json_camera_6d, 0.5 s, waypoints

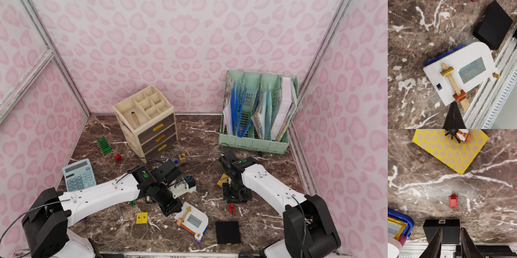R 155 280 836, 1 66 75, 100 1 -2, 27. L -58 297 790, 42 66 62, 48 42 -77, 0. Camera 912, -1 -63 -77
{"right": {"position": [0.155, 0.280, 0.836], "rotation": [0.016, -0.747, 0.665, 1.000, 0.007, -0.017], "gripper": 0.027}, "left": {"position": [-0.058, 0.297, 0.790], "rotation": [0.772, -0.621, 0.138, 0.476, 0.420, -0.773], "gripper": 0.000}}

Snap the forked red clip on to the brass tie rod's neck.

{"right": {"position": [0.158, 0.288, 0.862], "rotation": [-0.013, -0.771, 0.637, 1.000, -0.020, -0.003], "gripper": 0.028}, "left": {"position": [-0.054, 0.300, 0.790], "rotation": [0.836, -0.535, 0.120, 0.357, 0.364, -0.860], "gripper": 0.000}}
